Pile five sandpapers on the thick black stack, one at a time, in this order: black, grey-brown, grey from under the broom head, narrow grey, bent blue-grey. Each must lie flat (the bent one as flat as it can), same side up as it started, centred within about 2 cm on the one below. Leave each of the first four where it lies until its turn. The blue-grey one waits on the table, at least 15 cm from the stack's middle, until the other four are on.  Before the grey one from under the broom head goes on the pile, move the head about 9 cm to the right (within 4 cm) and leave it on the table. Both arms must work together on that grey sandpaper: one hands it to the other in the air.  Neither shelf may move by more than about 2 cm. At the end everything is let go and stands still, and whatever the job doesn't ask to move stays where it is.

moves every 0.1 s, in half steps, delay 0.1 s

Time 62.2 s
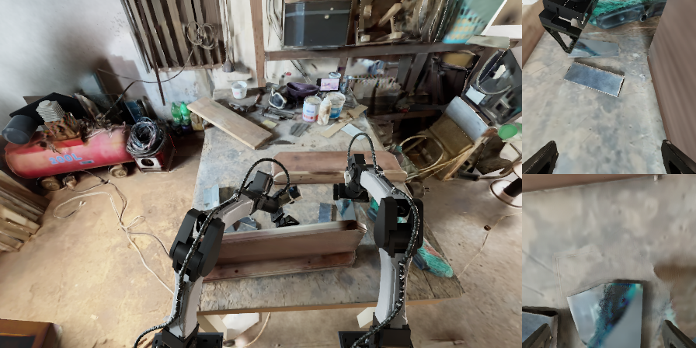C549 R591713395503597525599500488092 L536697369582557507510498401092

R501504497
R500512500
R501520502496500501500
R500526504
R498534507
R498540507
R498546507
R498550507
R500556504494500502500
R499564503492500501500
R499568498492500501500
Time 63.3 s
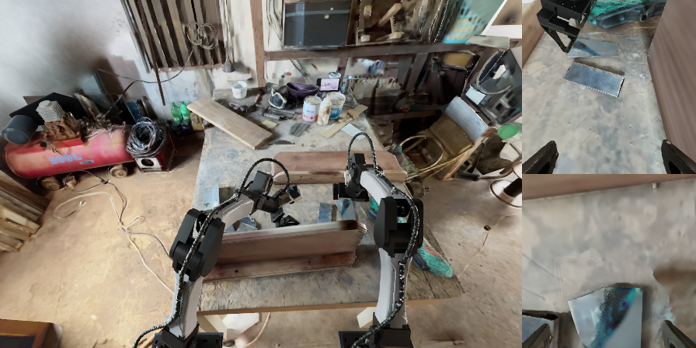C549 R591713397503596526599500488093 L536697369582557507510498401092

R499562498492500501500
R499554498494500500500
R500548500494500502500
R499548498494500500500
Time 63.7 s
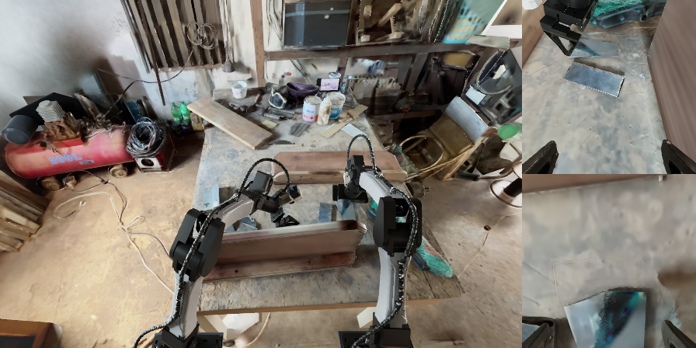C549 R591715397503597526599500488093 L536697369582557507510498401092

R499548496492500501500
R499548496492500501500
R499544496492500501500
R499526498
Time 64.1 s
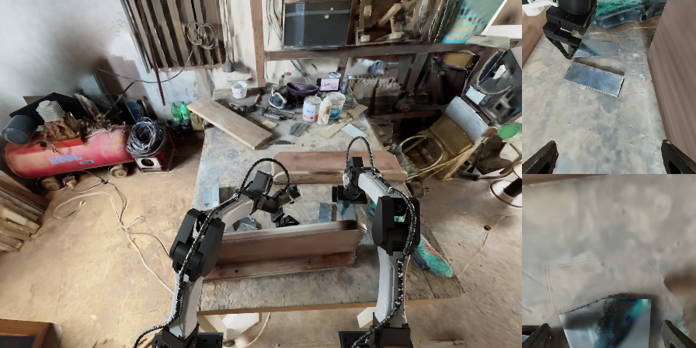C549 R591719397503597524599500488093 L536697369582557507510498401092

R500512500
R500512500
R500510500
R500506500498500501491
R502502499498500501491
R501502497498500501467
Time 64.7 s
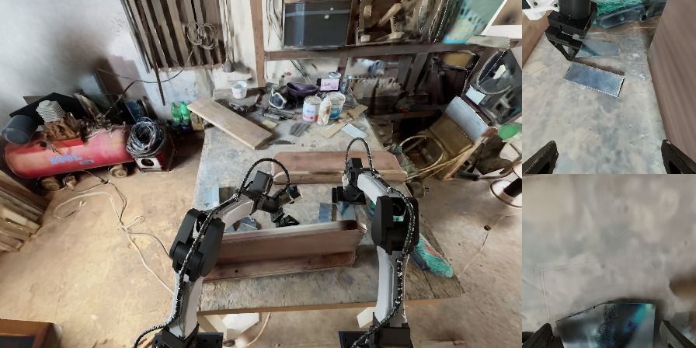C549 R591720397503597524599500488087 L536697369582557507510498401092

R501502497498500501471
R500502496498500501482
R500502496498500501482
R500502496498500501482
R501472502504500500490
R501442508511500500490
R501410513517500500490
R501378514525500499490
R495376504523518499490
